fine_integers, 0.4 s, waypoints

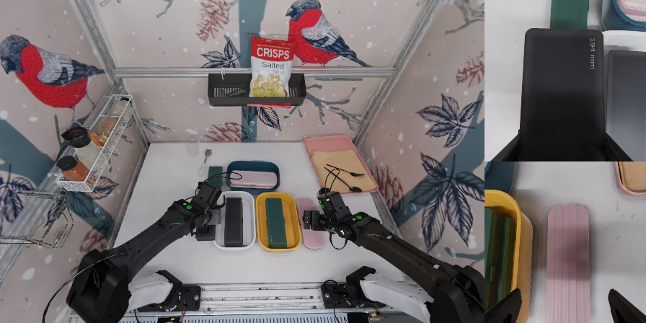R 243 -220 93, 51 8 -86, -2 -99 -10, 90. L 255 196 117, 47 -1 -88, 2 -100 2, 69. Camera -128 74 882, 64 -1 -77, -2 -100 1
24326,-22033,9261,-29409,657,-8055,9013,25486,19591,11688,30323,466,7538,6861

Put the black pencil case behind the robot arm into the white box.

24328,-22033,9319,-29393,660,-8079,9120,26208,12882,12721,30214,205,8208,2735
